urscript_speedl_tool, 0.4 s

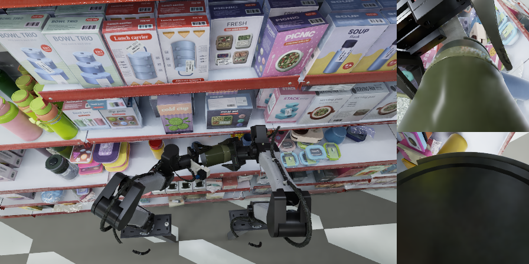R 90 846 376, -77 60 22, 15 50 -85, 92. L 30 843 367, 92 21 32, -3 88 -48, 85. Camera 1181, -2 87 50, 100 2 0

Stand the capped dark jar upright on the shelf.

speedl(in_tool([0.001, 0.002, 0.003, -0.02, -0.01, 0.01]), a=5) # right
rq_move(78) # right
speedl(in_tool([0.000, 0.000, 0.000, 0.00, 0.00, 0.00]), a=5) # left
rq_move(76) # left
